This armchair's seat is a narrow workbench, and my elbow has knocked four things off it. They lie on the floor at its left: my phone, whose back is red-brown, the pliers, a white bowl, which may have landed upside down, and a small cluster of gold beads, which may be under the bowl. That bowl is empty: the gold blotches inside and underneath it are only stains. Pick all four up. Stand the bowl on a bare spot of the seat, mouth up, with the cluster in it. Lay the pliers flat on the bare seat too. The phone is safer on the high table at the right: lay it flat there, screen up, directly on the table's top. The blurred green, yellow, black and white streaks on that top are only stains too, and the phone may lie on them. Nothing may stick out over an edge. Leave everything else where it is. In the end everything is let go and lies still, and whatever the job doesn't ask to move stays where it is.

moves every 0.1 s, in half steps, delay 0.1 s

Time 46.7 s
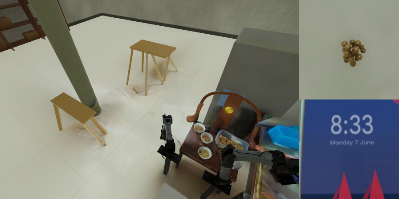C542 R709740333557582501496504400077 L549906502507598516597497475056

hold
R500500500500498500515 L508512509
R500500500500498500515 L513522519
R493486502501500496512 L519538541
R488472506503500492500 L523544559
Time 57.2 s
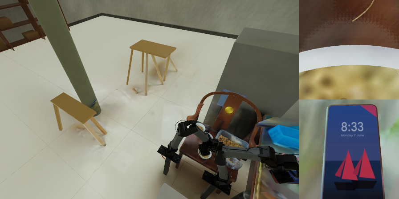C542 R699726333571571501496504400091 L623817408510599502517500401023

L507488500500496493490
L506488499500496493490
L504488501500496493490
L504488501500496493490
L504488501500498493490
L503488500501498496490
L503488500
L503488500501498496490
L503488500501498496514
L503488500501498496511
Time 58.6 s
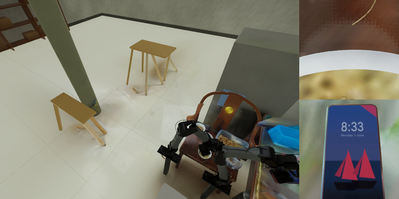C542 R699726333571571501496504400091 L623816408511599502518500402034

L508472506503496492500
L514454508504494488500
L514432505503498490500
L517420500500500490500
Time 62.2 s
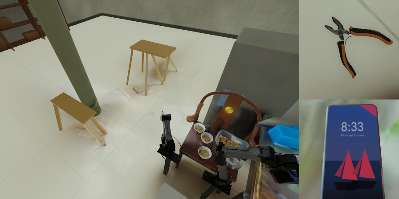C542 R699726333571571501496504400091 L542889456499599514598499518034

L497564478506476495500
L497546483505482496500
L497524490502488497500
L498514493501492498500
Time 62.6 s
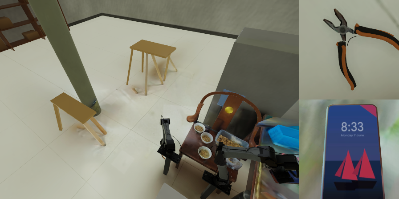C542 R699726333571571501496504400091 L542899453498598519596496528034

L498508493500494497500
L498506493
L499506492
L499506492
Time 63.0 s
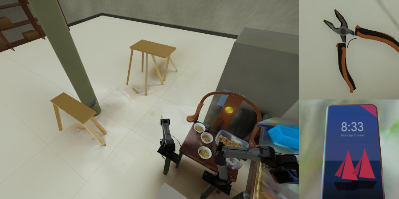C542 R699726333571571501496504400091 L542900454498598519596496529034

L497506490
L499506492
L499506492
L499506492
L499506492
L499506492
L499506492
L501504496
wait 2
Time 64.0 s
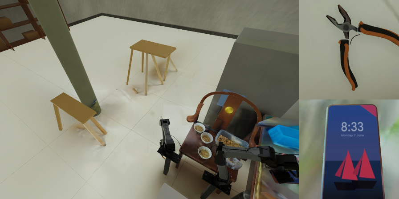C542 R699726333571571501496504400091 L542901452498598519595496531034

hold
L497510500498500499500
L494522501497502500500
L490544510
L489564515497504498500
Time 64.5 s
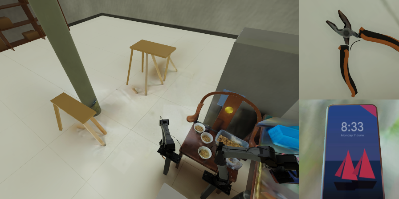C542 R699726333571571501496504400091 L541903454498598519595495532034

L487572515
L488572513497506500500
L496562505496506502500
L501552498497506500500
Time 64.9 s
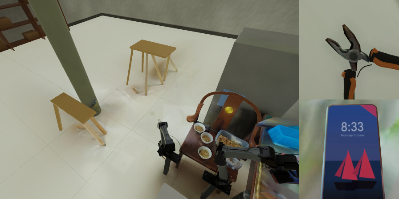C542 R699726333571571501496504400091 L539915457499598519594495533034

L505538496497506500500
L508530493497506500500
L505520494497506500500
L500514493
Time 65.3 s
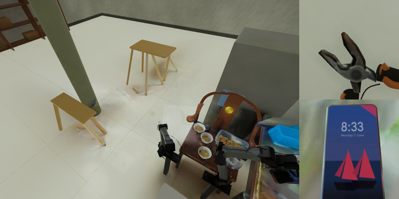C542 R699726333571571501496504400091 L539922458499598520594495533034

L500508493
L503504492496504502500
L504502491494504501500
L503502490494504501500
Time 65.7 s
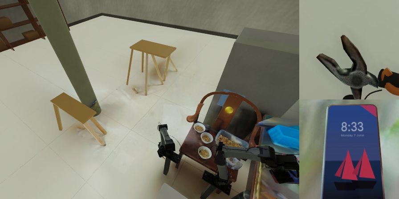C542 R699726333571571501496504400091 L539923458499598520594495533034

L501500496497504500500
L500498503500504503500
hold
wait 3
L500500500499504502466
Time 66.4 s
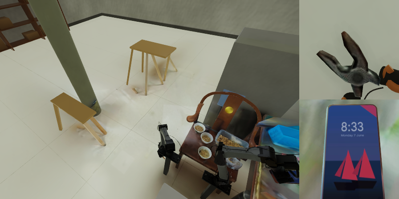C542 R699726333571571501496504400091 L539923458499598519594495533034

L500500500500504500466
L500500500500504500488
L500500500500502500491
L500500500499502502491
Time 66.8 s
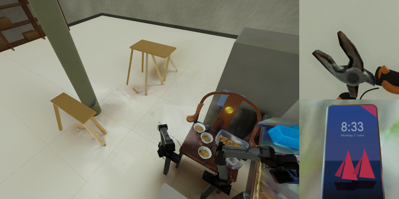C542 R699726333571571501496504400091 L539923458499598519594495533010

L500500500499502502491
L495482511502502504491
L492464521504504505491
L494442518503504502491
L498424523504502501491
L507400518500506500491
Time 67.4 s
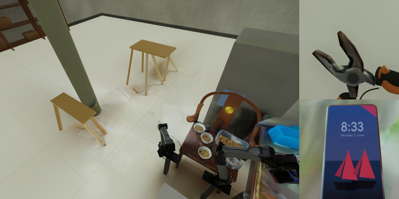C542 R699726333571571501496504400091 L539919457499598518595495532010

L518382506496508499491
L529364504492512497491
L535356503491514496491
L529352511492514497491
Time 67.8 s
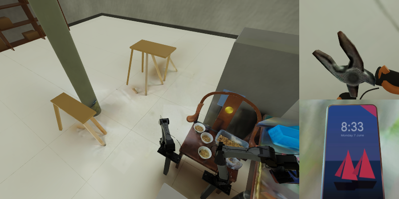C542 R699726333571571501496504400091 L542900456501599514596496527010

L523350519494516498491
L515352526497516500491
L512354534502516501490
L510356537504518501490
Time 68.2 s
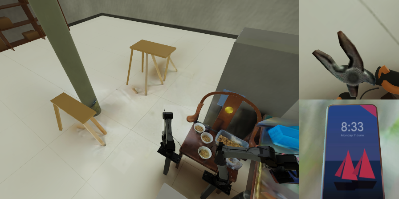C542 R699726333571571501496504400091 L545875457502600506598497520010

L509356539507520500490
L510354547512522501490
L514350552516522502490
L522350538517522500490
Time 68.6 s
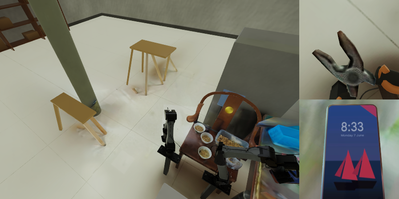C542 R699726333571571501496504400091 L547851461502600504599497512010

L527348527517522500490
L539354504518522499490
L548358488517522497490
L558370465515522496490
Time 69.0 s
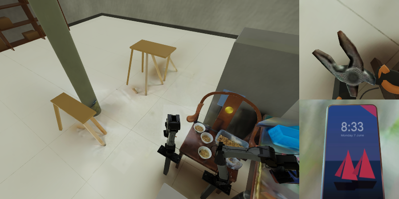C542 R699726333571571501496504400091 L551827459503600506600497500010

L563380452514522495490
L569400437512522494490
L572416426509520492490
L573440425508518493490
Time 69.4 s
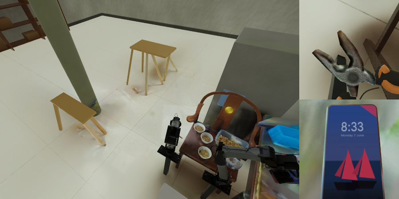C542 R699726333571571501496504400091 L560811448504600507599497484010

L573454427506516495490
L585472441505512496490
L594484453503508500491
L612488486507502500490
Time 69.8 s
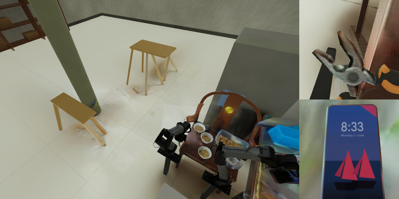C542 R699726333571571501496504400091 L575805432508600506592495462010

L624490510513498499490
L624494534518494499490
L616498548520494497490
L589512555518494499490
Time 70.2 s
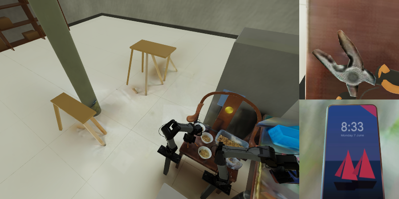C542 R699726333571571501496504400091 L595806432506599508590498456010

L564524552516496499490
L526538529510496503490
L503546512505496504490
L492538504
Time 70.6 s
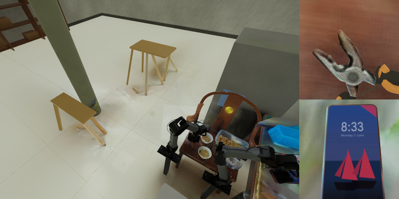C542 R699726333571571501496504400091 L605813437507599513590499457010

L481536499501496506490
L484524501501496506490
L490514503
L489512502
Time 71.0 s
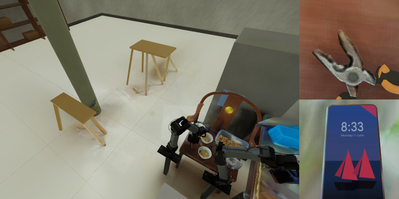C542 R699726333571571501496504400091 L605817437507599514591499457010

L487510501
L486510499501498506523
L486510499501498506523
L486510499499498504517
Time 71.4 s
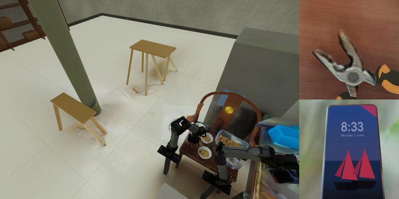C542 R699726333571571501496504400091 L605817438507599514591500458023

L486508499
L486508499
L487508498
L496484502503498500500
L505458506505498494500
L504434508505498494500
L508412513507500490500
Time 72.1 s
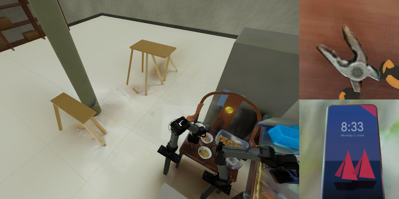C542 R699726333571571501496504400091 L604816437506599513591501458031

L516402505508498489500
L513400492509498492500
L512410467508498493500
L515418446506498492500
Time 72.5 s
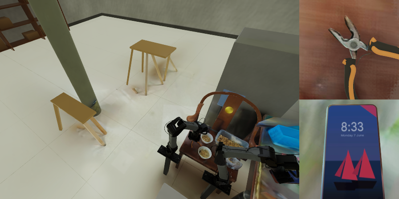C542 R699726333571571501496504400091 L604803435507599514590500457031

L514438448506494492500
L513452462507492490500
L507468483506490492500
L504474498505490494500
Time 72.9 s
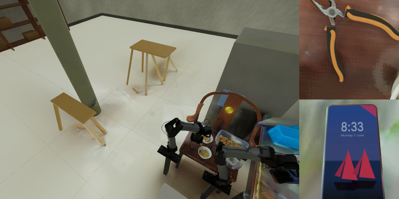C542 R699726333571571501496504400091 L605796426508599514589499455031

L504486508504492498500
L507496510502494501500
L506498509
L504496508
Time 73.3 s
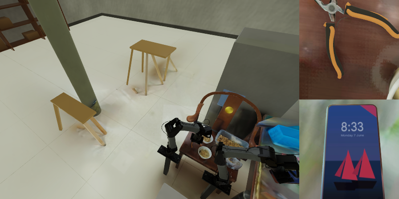C542 R699726333571571501496504400091 L605796425508599514590499457031

L505490506
L505488506
L505488506
L505488506
L504488508
L504488508
L502492507
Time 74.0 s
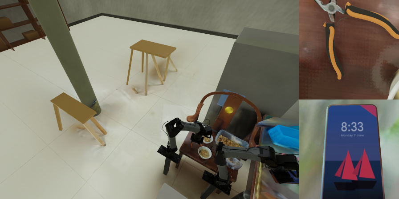C542 R699726333571571501496504400091 L606796425507599514590500457031

L501494506
L501492506
L501494506
L501494506
L501494506
L501492506
L501494506
L501494506
L499496504
L499496504
L499496504
L499496504
L499496504
L501496506
L499496504
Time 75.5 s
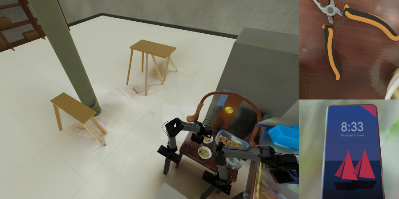C542 R699726333571571501496504400091 L606796426508599514591499458031

L499498504
hold
hold
hold
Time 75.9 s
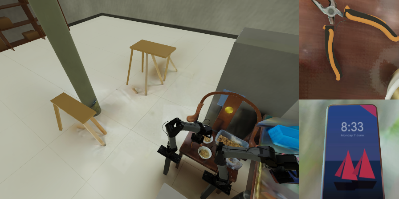C542 R699726333571571501496504400091 L606795426507599515591499458031

hold
hold
hold
hold
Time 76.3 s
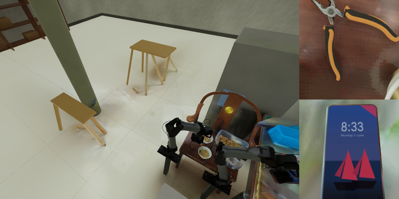C542 R699726333571571501496504400091 L606795426507599515591499458031

done
